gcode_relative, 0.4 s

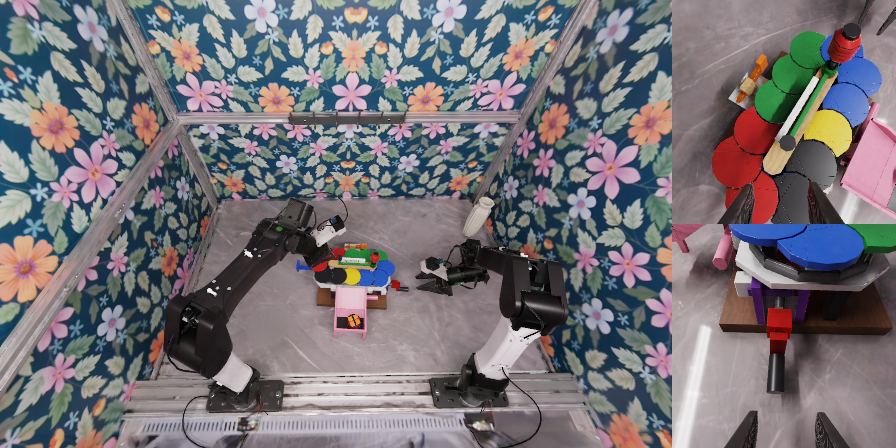R 305 -222 63, 9 82 -56, 100 -10 1, 36. L 333 79 205, 29 -56 -78, -89 -45 -2, 35. Camera -119 62 883, 64 -1 -77, -1 -100 0

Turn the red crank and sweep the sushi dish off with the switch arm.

T1 G91 G1 X-2.4 Y-22.4 Z32.3 A-15.4 B6.8 C-18.3 S35.6
T2 G91 G1 X-17.1 Y66.4 Z1.4 A0.6 B1.0 C17.6 S35.6
